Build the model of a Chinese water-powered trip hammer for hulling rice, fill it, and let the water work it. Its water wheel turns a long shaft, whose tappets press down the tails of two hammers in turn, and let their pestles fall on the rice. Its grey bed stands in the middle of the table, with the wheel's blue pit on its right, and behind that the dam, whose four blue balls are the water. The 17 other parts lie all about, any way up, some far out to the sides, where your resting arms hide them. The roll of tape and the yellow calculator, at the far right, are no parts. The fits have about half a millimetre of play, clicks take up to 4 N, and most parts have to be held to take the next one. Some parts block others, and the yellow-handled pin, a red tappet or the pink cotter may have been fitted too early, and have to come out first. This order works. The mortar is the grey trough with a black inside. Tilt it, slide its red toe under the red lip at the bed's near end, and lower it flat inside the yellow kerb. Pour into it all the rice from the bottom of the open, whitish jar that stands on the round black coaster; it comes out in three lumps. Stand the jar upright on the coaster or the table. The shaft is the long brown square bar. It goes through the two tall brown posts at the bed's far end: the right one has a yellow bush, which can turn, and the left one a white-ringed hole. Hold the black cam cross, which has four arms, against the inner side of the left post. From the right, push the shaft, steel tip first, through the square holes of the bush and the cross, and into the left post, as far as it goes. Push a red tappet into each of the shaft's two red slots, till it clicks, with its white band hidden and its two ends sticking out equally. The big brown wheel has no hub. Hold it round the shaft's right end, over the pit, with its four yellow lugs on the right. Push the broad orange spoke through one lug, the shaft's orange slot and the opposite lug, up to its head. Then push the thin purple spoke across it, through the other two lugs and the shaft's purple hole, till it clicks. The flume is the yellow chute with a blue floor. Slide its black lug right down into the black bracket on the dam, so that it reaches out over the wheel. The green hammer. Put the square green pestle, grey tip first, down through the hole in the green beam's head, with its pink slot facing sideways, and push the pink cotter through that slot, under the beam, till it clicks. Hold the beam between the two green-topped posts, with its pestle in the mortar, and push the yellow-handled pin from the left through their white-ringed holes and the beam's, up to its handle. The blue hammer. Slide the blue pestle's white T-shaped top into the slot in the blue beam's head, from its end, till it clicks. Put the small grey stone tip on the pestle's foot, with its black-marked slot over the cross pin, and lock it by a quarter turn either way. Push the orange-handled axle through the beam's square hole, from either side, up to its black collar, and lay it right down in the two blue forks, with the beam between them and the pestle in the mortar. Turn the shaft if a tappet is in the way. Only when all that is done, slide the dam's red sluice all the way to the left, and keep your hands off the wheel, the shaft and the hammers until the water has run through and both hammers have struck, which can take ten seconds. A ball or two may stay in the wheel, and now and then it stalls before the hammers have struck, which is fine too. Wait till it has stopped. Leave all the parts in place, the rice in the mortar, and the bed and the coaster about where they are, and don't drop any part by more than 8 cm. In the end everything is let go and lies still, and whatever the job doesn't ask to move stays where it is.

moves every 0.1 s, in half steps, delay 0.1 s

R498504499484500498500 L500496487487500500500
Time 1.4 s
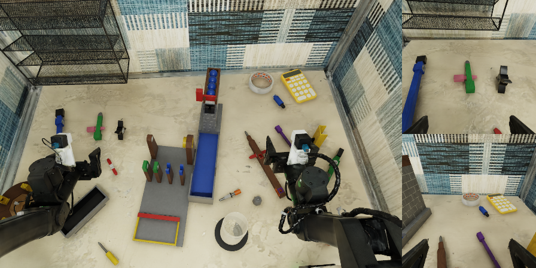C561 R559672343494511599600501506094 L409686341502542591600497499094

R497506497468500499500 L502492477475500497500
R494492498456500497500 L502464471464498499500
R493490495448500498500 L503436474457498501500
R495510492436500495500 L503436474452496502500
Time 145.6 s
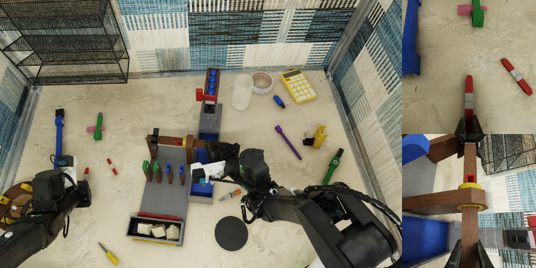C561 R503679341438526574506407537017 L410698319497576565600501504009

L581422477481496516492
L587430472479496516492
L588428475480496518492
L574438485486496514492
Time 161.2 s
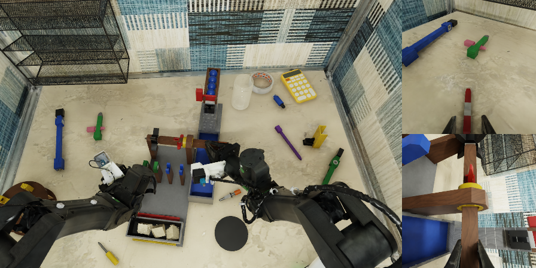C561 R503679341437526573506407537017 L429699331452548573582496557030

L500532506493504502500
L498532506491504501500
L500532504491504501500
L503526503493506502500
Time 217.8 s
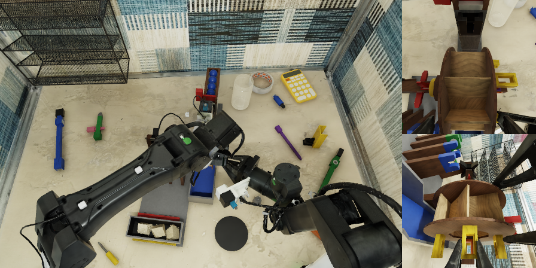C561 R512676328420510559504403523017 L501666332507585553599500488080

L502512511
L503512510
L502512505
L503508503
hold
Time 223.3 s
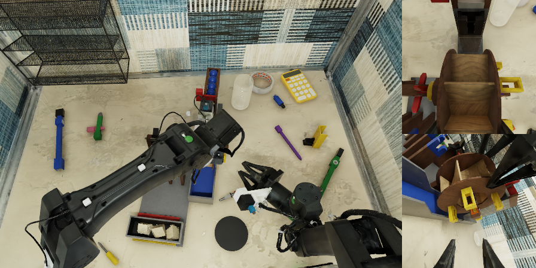C561 R528678322432513572531416544032 L501668334506585552599501488059

R526506510463534536500
R526510510463536537500
R529518509459536536500
R530524507456536537500
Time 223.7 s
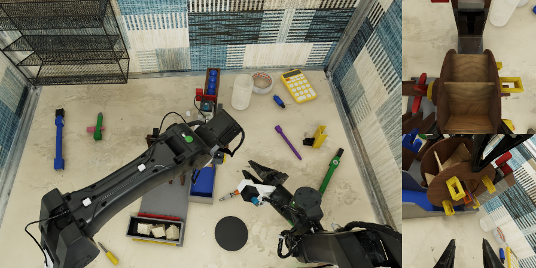C561 R531678323442515580550429549032 L501668334506585552599501488059

R532524505457536535500
R528526504457536535500
R529532502455536536500
R529534502453536536500
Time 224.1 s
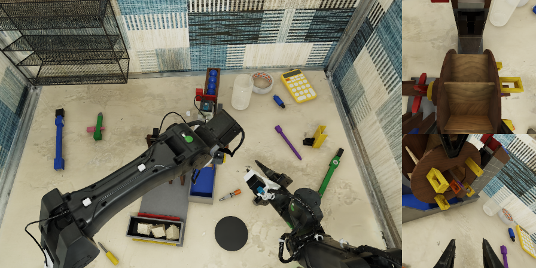C561 R535679323453521586569448550032 L501668334506585552599501488059

R530530505455536535500
R528524506457536535500
R526518510459534536500
R526514510461536537500
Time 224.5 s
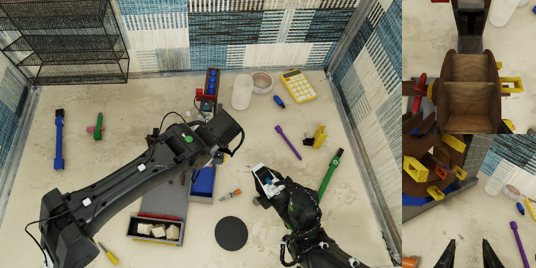C561 R539683323463532587583469546032 L501668334506585552599501488059

R527512508462536535500
R527512508462536535500
R527510508462536535500
R525510507463536536500
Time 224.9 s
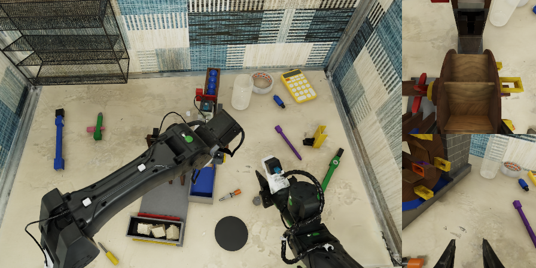C561 R543685323470542586593491537032 L501668334506585552599501488059

R528508506463536536500
R528506506464536534500
R525504507466536534500
R523502506466536534500
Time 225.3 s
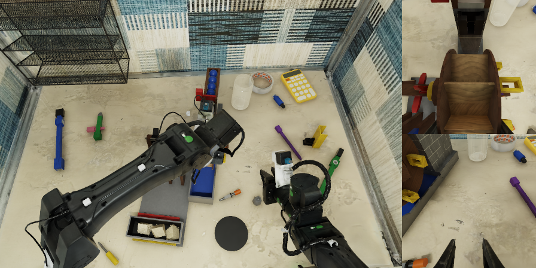C561 R547687323477554581597511520032 L501668334506585552599501488059

R524504505466536534500
R524508505464534534500
R522510504463534536500
R518510502463532536500
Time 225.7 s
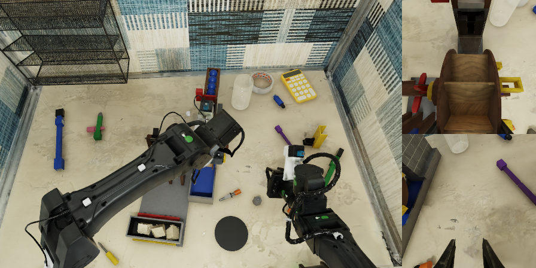C561 R551687324482564575596528500032 L501668334506585552599501488059

R516508504463532536500
R515506501465532536500
R515506499466534534500
R515506495468536535500
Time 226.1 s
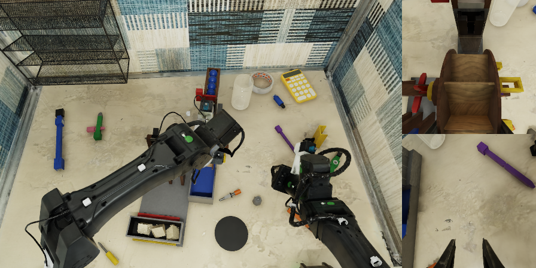C561 R555689324483573566589540478032 L501668334506585552599501488059

R514506492469538533500
R513506488471542532500
R513504483474544531500
R512504479474546529500
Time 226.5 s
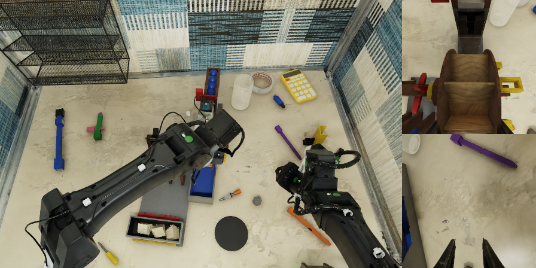C561 R558691322484580558576548455032 L501668334506585552599501488059

R513500475478548526500
R513496475480550525500
R516492474481552523500
R520492475482554521500
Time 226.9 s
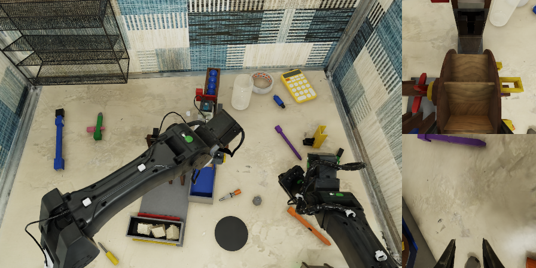C561 R560692317485585551557550434032 L501668334506585552599501488059

R520494473480554520500
R520492473482554521500
R520492473482554519500
R519492473482554519500
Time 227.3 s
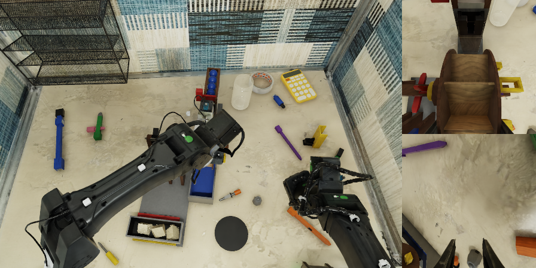C561 R562693312487588545533547418032 L501668334506585552599501488059

R519494471480552518500
R519494471480552518500
R519492471480552518500
R517492470480552520500
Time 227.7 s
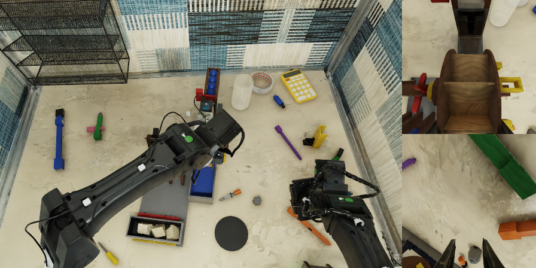C561 R565694307489591539507540409032 L501668334506585552599501488059

R517492470480552520500
R514494467480552520500
R511494466479550522500
R511494466479550522500
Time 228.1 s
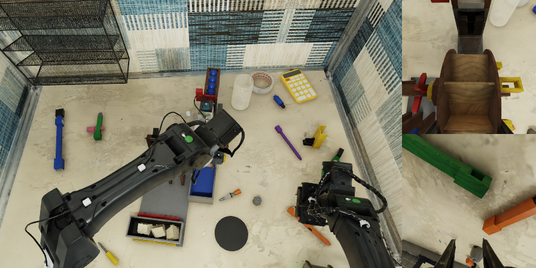C561 R567694302489594533480531407032 L501668334506585552599501488059

R510494467479550522500
R510494467479550522500
R508494467479548522500
R505494474483534517500
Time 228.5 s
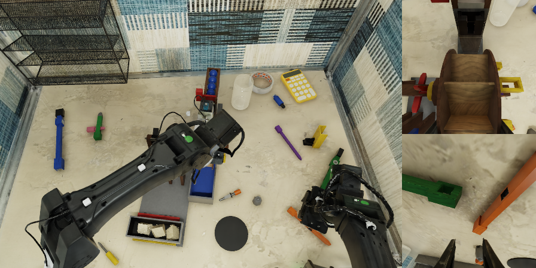C561 R570694297487595528455520413032 L501668334506585552599501488059

R502492477484530515500
R501492481484526513500
R501494479484528513500
R501496479485524512500
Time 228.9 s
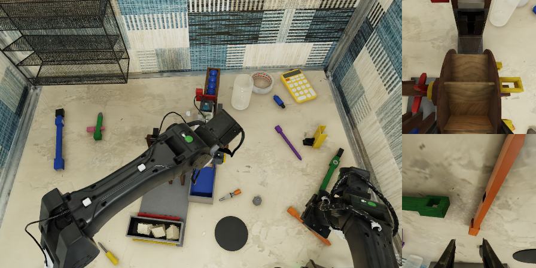C561 R571694294485596525441511420032 L501668334506585552599501488059

R503498480485524512500
R505498481487524512500
R504498482488520510500
R500496487488512508500
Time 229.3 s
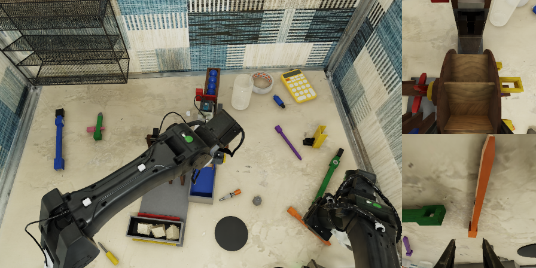C561 R573694292484596523431506428032 L501668334506585552599501488059

R497496490491506507500
R496496492492504505500
R498494495494504504500
R497494497495502502500
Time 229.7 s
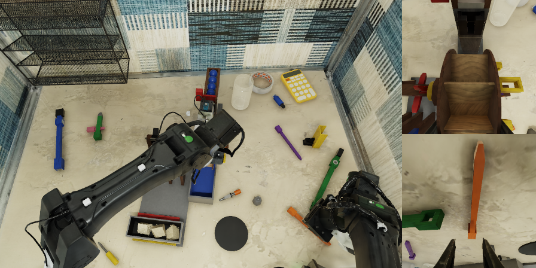C561 R573695291483596522429503430032 L501668334506585552599501488059

R498494495493502502500
R498496495495502502500
R500498496
R500500496
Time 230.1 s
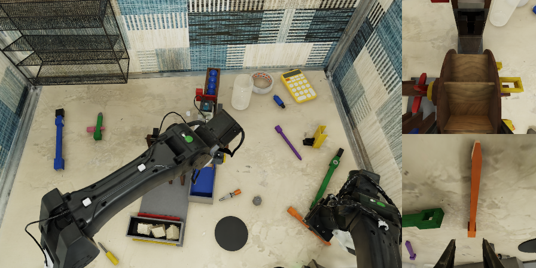C561 R573694291482596520428501431032 L501668334506585552599501488059

hold
hold
hold
hold
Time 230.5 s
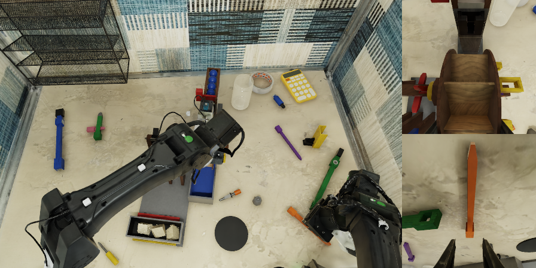C561 R572694290481596519428500431032 L501668334506585552599501488059

R498516510501502498500
R498530518503502497500
R498532518504502495500
R496538511
R497536508
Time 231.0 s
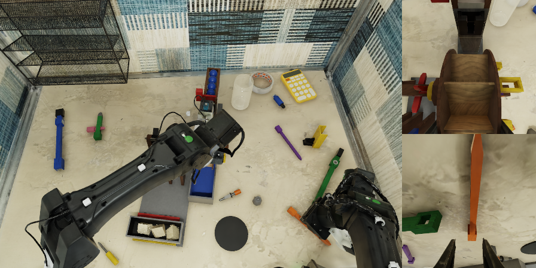C561 R572697292481596520427500431032 L501668334506585552599501488059

R497536503501500498500
R497532501
R496528499
R495526496498498499500
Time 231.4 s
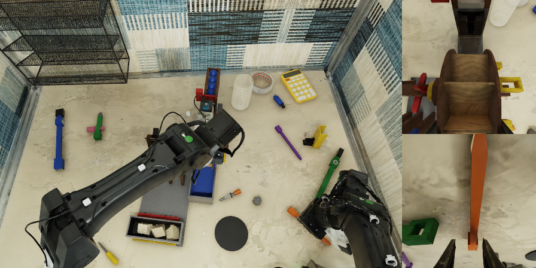C561 R571700293482596520427501432032 L501668334506585552599501488059

R493526491
R493528489496498500500
R493524489
R495520492
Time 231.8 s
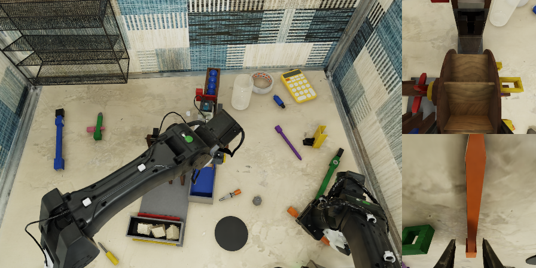C561 R571703292481596519427499432032 L501668334506585552599501488059

R496514494
R496512494
R496512492
R496512492
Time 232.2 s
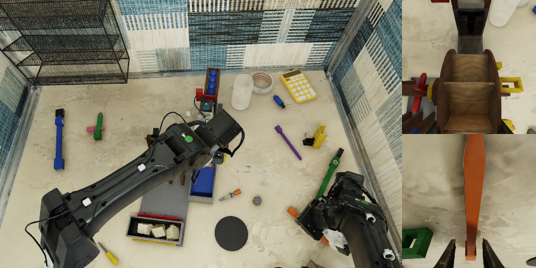C561 R571703292481596519427499431032 L501668334506585552599501488059

R498510493
R499506497
hold
R500502500499500497467
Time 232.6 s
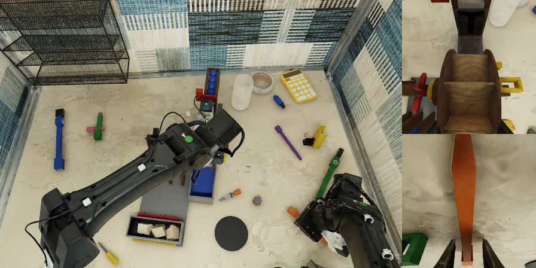C561 R570705292481596519428499431032 L501668334506585552599501488059

R501502498498500499467
R501500498498500499488
R501500498498500499494
R501500498500500500493
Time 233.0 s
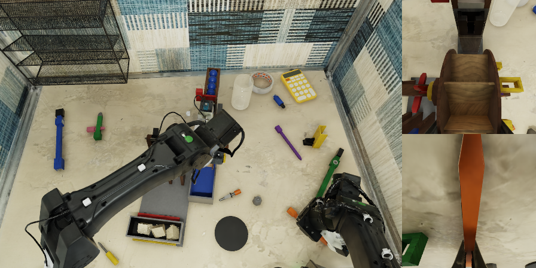C561 R570705292481597518428499431007 L501668334506585552599501488059

R501500498500500500493
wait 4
R495468490495498502493
R492434482492496504493
R495422502497480501494
R500426530504464500493
R495456530502452501493
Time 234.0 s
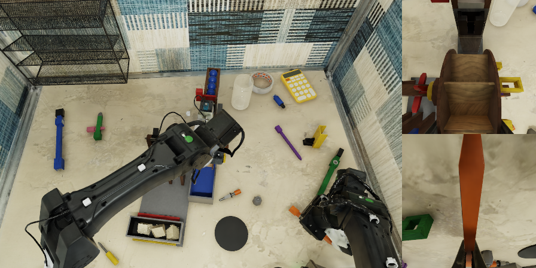C561 R570697292481597517430499428007 L501668334506585552599501488059

R490476526499444502493
R487484523499440502493
R490484528501438503493
R490482533504438501493
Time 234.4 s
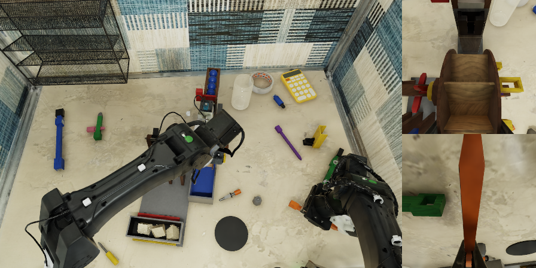C561 R570694296478597510450497414007 L501668334506585552599501488059

R490484533505438504493
R488484532505438504493
R490484533505438504493
R488484532503438503493
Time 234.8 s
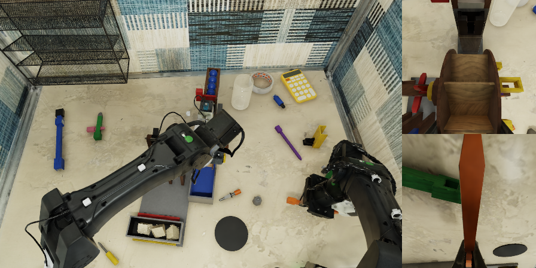C561 R569693301476597503476497403007 L501668334506585552599501488059

R491484531503438503493
R491484531503438503493
R491486529503438503493
R492486527501436503493
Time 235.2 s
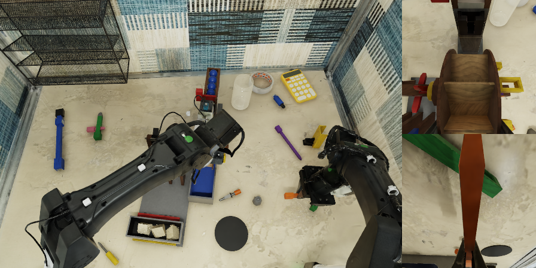C561 R568692306474597497505498400007 L501668334506585552599501488059

R493486525501436503493
R495486526500438500493
R495488526500438500493
R495490526500438500493
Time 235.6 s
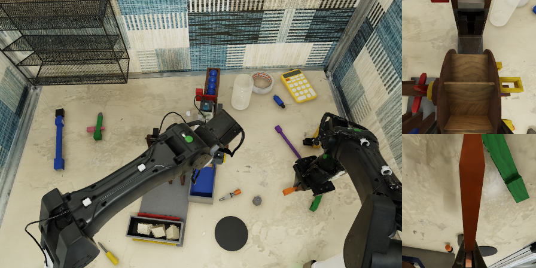C561 R567691311476597491534499406007 L501668334506585552599501488059

R497492525499438502493
R497494525499438502493
R497496525499438502493
R495498524499438502493
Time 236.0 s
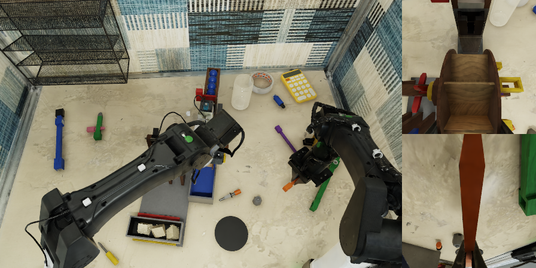C561 R566691316479597485559500419007 L501668334506585552599501488059

R495500524497438501493
R497502525497438501493
R497504526497436501493
R497504525497438501493
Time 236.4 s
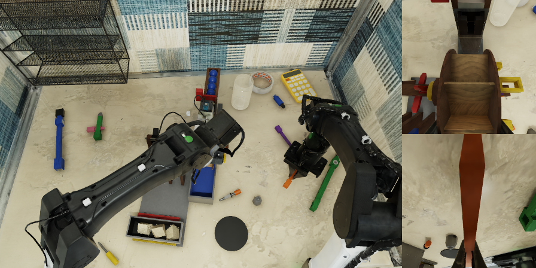C561 R565692321485597479580500440007 L501668334506585552599501488059

R497504526497438501493
R497504526497438501493
R498504527497438501493
R499506525497438501493
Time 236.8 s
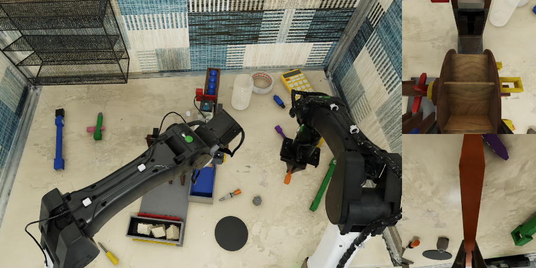C561 R565693326491597476594500465007 L501668334506585552599501488059

R499506525497438501493
R497506526497438501493
R496506528497436501493
R496506528497436501493
